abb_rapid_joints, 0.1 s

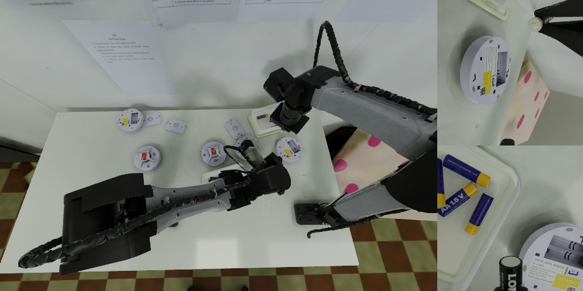R joints 31 105 83 -71 15 74, 301 -178 106, 9 -25 -97, -68 -72 12, 13. L joints -76 100 52 18 -22 -101, 175 -134 120, 55 -68 -48, 28 -39 88, 0. Camera 45 73 627, 34 -1 -94, -1 -100 1
T_ROB_R: MoveAbsJ [31.1,105.1,83.2,-71.2,14.8,73.8], vmax, fine, tool0;
T_ROB_R: g_MoveTo 12.9;
T_ROB_L: MoveAbsJ [-75.9,100.3,51.8,17.6,-21.7,-100.7], vmax, fine, tool0;
T_ROB_L: g_MoveTo 0.0;

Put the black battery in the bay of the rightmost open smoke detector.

T_ROB_R: MoveAbsJ [31.3,95.8,74.9,-62.4,17.2,58.9], vmax, fine, tool0;
T_ROB_R: g_MoveTo 0.0;
